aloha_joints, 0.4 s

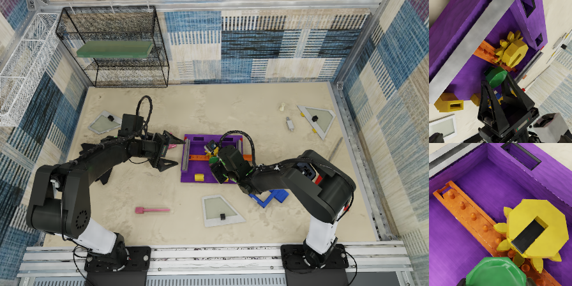R joints 45 106 44 21 5 -1, 324 -3 35, 59 47 -66, 66 -74 6, 38. L joints -10 92 52 -20 47 -67, 325 126 115, 20 -77 -60, 61 -38 70, 79. Camera -102 -11 898, 51 1 -86, -1 -100 -2
[-0.169, 1.606, 0.909, -0.351, 0.814, -1.165, 0.85, 0.781, 1.847, 0.767, 0.372, 0.090, -0.020, 0.41]

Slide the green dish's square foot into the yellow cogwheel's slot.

[-0.169, 1.606, 0.909, -0.351, 0.814, -1.165, 0.85, 0.780, 1.838, 0.775, 0.416, 0.086, -0.020, 0.00]
